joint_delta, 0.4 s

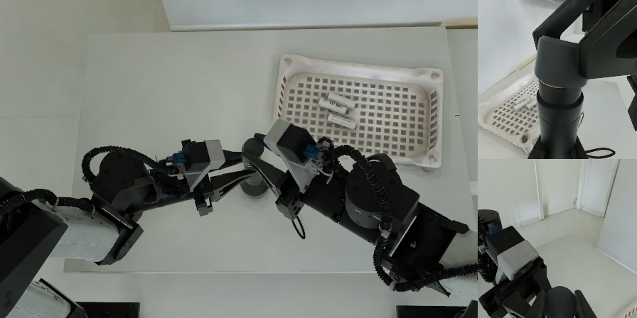R joints 55 70 30 30 -1 -1, 227 14 210, 56 81 -17, 82 -57 1, 26. L joints -33 96 16 76 41 4, 231 26 130, 27 -96 -6, -96 -27 -1, 21. Camera 1 4 853, 31 5 -95, 1 -100 -5

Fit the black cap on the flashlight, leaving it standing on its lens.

R503511507497503500493 L500500500500499498479
